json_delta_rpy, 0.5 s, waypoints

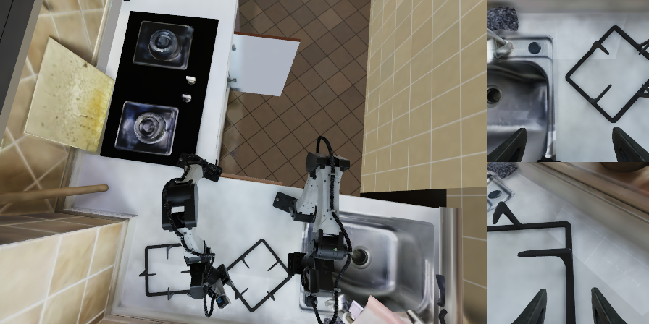R 399 79 72, 37 74 -57, 87 -48 -7, 44. L 201 285 214, 47 14 -87, 27 -96 0, 83. Camera 53 3 1070, -14 -6 -99, -38 92 0

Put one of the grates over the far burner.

{"right": {"position": {"x": 3.9, "y": 5.0, "z": 15.3}, "rotation": {"roll": 1.8, "pitch": -4.6, "yaw": 0.4}}, "left": {"grip": 0.89}}
